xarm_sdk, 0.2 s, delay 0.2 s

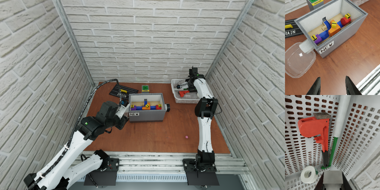R 607 -364 124, 49 -19 -85, 87 19 46, 22. L 199 166 268, 58 -41 -70, -58 -81 0, 41. Camera -140 71 865, 65 -1 -76, 0 -100 2
right.set_servo_cartesian([606.6, -363.7, 124.1, 151.5, 15.1, 94.1])
right.set_gripper_position(192)
left.set_servo_cartesian([199.2, 166.4, 268.0, 179.8, -45.3, -35.3])
left.set_gripper_position(362)

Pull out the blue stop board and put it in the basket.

right.set_servo_cartesian([621.4, -383.8, 67.0, 153.2, 16.8, 100.2])
right.set_gripper_position(95)
left.set_servo_cartesian([199.2, 166.4, 268.1, 179.8, -45.3, -35.3])
left.set_gripper_position(365)
